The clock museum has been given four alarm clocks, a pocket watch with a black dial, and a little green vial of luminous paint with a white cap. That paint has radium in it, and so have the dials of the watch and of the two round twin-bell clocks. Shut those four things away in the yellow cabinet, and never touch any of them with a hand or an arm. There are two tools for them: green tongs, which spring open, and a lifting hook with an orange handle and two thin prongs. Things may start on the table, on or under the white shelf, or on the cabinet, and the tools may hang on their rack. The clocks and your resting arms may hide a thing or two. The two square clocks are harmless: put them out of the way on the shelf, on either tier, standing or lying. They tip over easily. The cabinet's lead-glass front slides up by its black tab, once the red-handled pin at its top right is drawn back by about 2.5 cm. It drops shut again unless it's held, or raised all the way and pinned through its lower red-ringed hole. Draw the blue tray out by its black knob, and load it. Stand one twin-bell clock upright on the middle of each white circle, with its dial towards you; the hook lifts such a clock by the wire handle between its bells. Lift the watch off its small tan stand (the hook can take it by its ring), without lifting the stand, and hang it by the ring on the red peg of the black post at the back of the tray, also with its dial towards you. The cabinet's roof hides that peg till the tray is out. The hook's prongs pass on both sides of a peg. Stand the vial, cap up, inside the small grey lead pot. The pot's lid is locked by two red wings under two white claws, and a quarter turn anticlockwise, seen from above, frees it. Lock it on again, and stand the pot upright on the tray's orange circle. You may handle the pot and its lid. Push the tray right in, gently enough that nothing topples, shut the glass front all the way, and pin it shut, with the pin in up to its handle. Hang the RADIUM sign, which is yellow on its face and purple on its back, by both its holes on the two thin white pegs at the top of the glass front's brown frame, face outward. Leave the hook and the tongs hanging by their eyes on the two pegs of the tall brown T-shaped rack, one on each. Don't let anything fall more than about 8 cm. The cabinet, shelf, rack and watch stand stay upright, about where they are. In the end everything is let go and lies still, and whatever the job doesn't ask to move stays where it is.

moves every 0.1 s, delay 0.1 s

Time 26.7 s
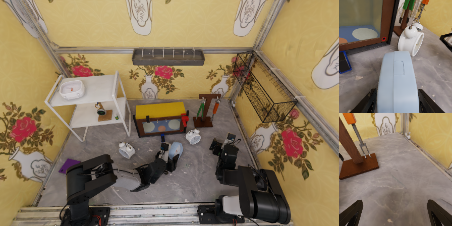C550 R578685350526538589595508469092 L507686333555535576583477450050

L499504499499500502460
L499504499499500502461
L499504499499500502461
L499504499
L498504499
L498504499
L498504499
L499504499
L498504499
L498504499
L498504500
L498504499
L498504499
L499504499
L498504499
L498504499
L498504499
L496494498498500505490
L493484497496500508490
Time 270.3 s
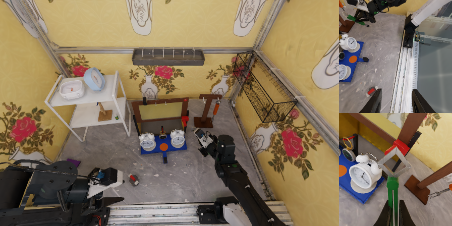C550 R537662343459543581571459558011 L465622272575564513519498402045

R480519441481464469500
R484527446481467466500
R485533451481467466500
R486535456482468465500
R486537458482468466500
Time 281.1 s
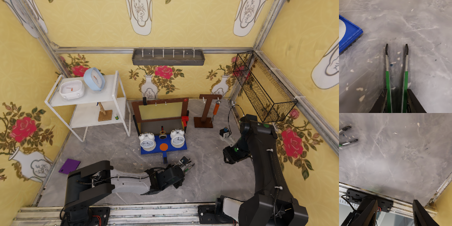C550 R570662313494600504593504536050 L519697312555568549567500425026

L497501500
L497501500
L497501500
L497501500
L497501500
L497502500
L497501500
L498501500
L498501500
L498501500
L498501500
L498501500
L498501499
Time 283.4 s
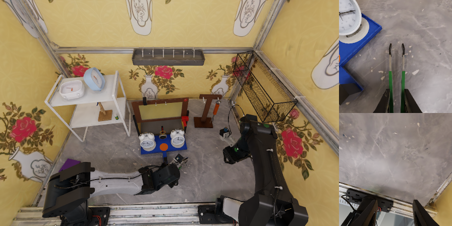C550 R570662313494600504593504536050 L508688311546571553573504432021

R489500509500506499500 L437457505503481500500
R477499518500512499500 L436458508503482499500
R448499513492510502500 L435461512503483499500
R428500503484508506500 L434464515502484498500
R417502498479506506500 L436468514501488499500
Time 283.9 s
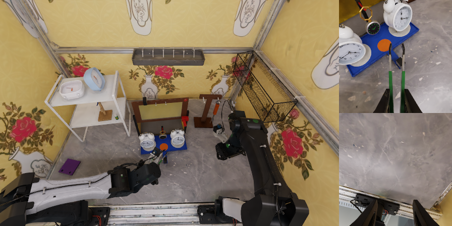C550 R559661317494600502594505534050 L483671313533569564586505450021

R414502496478506506500 L439470511500493501500
R416503500481506503500 L442471510501495501500
R418504502483506502500 L444472509500496501500
R420506497487503499495 L447466510501497499500
R422507491490500498495 L450459512502498497500
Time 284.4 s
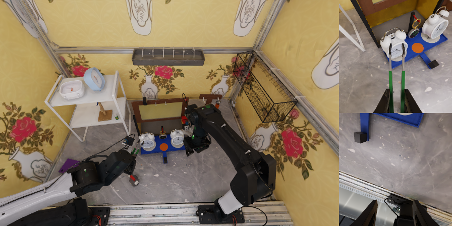C550 R523661320488598482592518536049 L457658319523567571594504465021

R422511488499494496500 L453455513503499495500
R423514488507490495500 L456451513505500494500
R424517484512487494500 L458449515507501494500
R424518481514485494500 L459449516509502495500
R431518476512484491500 L456457525507498497500
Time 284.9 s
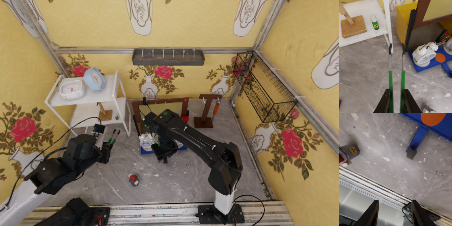C550 R490663313494598484584514552045 L431645326515564575598501480021

R437518473511484489500 L453466533504495498500
R444518476510486490495 L483482547505501499500
R449518478509487491495 L513496559507509499500
R464516487507492493500 L506503527499503498500
R475514494506495495500 L475500492493489498500
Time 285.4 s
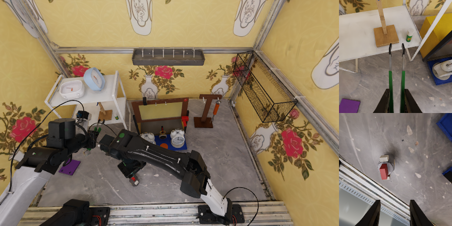C550 R460667300499600495569504572041 L417643339507567574600500491021

R494513500504498494500 L450486465493479498500
R502510504503500494500 L440478456493475498500
R504508504502500496500 L449476462496479498500
R502506504502500498500 L459480469496485498500
R501507504 L474485481498491498500
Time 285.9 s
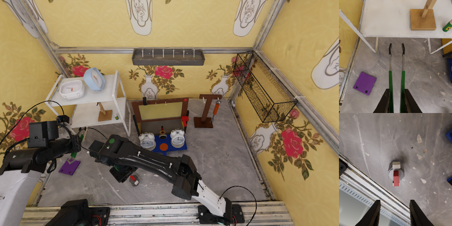C550 R455668298499600498567502574041 L397642327488576564598500519021

R501507504 L483485490500495499500
R502507503502500498500 L494485499503500499500
R502507503502500498500 L500485504505502500500
R502507503502500497500 L500489509505502500500
R502506503 L499492511504501500500
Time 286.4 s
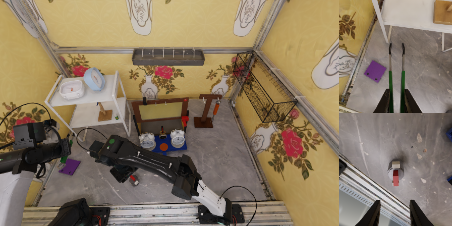C550 R455668298500600497567502574041 L390642321482580557596500529021

R501505504 L499492511504501500500
R500505505 L499491511504502500500
R500505505 L500489510505502500500
R500505505 L500488510506502500500
R500505504 L500488510506502500500
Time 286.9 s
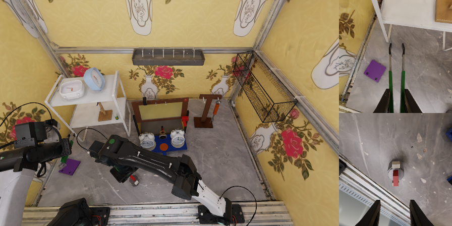C550 R455668298500600497567502574041 L389643321482581556596500529021

R500505504 L500488510506502500500
R500505504 L501488510506502501500
R500505505 L501488510506502501500
R500505505 L501488510506502500500
R500505505 L500488510506501500500
R500505504 L500488510506502500500
R500505504 L500488510506502501500
R500505504 L501488510506502501500
R493512508504498502500 L501488510506502500500
R486519512506496506500 L500488510506502500500
R489528508504495505500 L500488510506502500500
R492528503502495505500 L501488510506502500500
R494522501502496505500 L501488510506502501500
R496518501502497504500 L501488510506502501500
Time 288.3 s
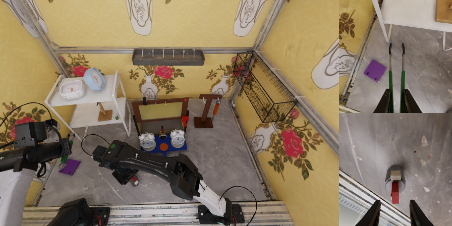C550 R455679299501600498565501576041 L389643321482581556596500529021

R498513501501497503500 L501488510506502500500
R500511501501498502500 L500488510506502500500
R500505500501498502500 L500488510506502500500
R500500500501498502500 L501488510506502500500
R500497501 L501488510506502501500
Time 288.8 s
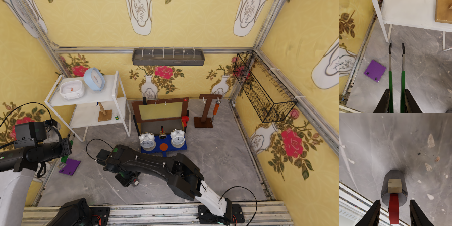C550 R456686298502600498565501576041 L389643321482581556596500529021

R502498501501499501500 L501488510506502501500
R503498500 L501488510506502500500
R502498500 L500488510506502500500
R502498500 L500488510506502500500
R502498500 L501488510506502500500
R502498500 L501488510506502500500
R502498500 L501488510506502500500
R502498500 L501488510506502500500
